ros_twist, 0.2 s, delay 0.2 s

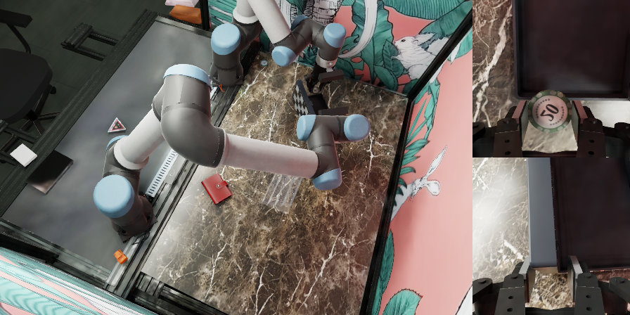R 490 176 114, -30 35 -89, 80 59 -4, 28. L 399 427 65, 0 0 -100, -76 -65 1, 36. Camera 488 -523 1135, -20 42 -89, 90 44 0

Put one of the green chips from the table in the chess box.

right_twist: {linear: {x: 0.000, y: 0.000, z: 0.000}, angular: {x: 0.00, y: 0.00, z: 0.00}}
right_gripper: {position: 0.028}
left_twist: {linear: {x: 0.031, y: -0.051, z: -0.013}, angular: {x: 0.00, y: 0.00, z: 0.00}}
left_gripper: {position: 0.025}
